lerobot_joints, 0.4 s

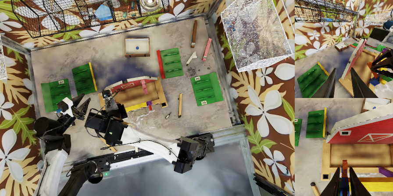R joints 60 120 110 -61 26 52, 302 76 159, 52 3 -86, 6 -100 0, 21. L joints 4 77 33 28 50 9, 360 194 208, 66 -74 -17, -74 -67 7, 34. Camera 248 -70 867, 8 -2 -100, -21 -98 0
{"right_j1.pos": 59.6, "right_j2.pos": 120.0, "right_j3.pos": 110.4, "right_j4.pos": -60.8, "right_j5.pos": 25.9, "right_j6.pos": 52.1, "right_grip.pos": 22, "left_j1.pos": 3.7, "left_j2.pos": 77.1, "left_j3.pos": 33.0, "left_j4.pos": 28.5, "left_j5.pos": 50.2, "left_j6.pos": 8.6, "left_grip.pos": 37}

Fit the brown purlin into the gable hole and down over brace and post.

{"right_j1.pos": 60.2, "right_j2.pos": 119.3, "right_j3.pos": 111.7, "right_j4.pos": -62.5, "right_j5.pos": 26.5, "right_j6.pos": 52.9, "right_grip.pos": 22, "left_j1.pos": 3.7, "left_j2.pos": 77.1, "left_j3.pos": 33.0, "left_j4.pos": 28.5, "left_j5.pos": 50.2, "left_j6.pos": 8.6, "left_grip.pos": 37}
